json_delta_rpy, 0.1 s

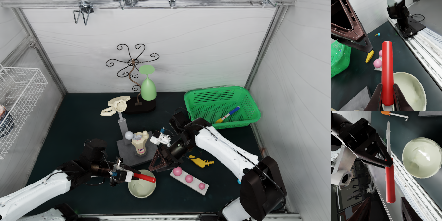R 156 -30 207, -38 75 -55, 28 -47 -84, 45. L 149 46 160, -4 -91 -41, -88 22 -42, 18. Camera -140 -65 878, 65 0 -76, -1 -100 0

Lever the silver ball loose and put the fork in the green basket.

{"right": {"position": {"x": -0.4, "y": -0.3, "z": -0.5}, "rotation": {"roll": -0.1, "pitch": 0.1, "yaw": 0.0}, "grip": 0.48}, "left": {"grip": 0.00}}
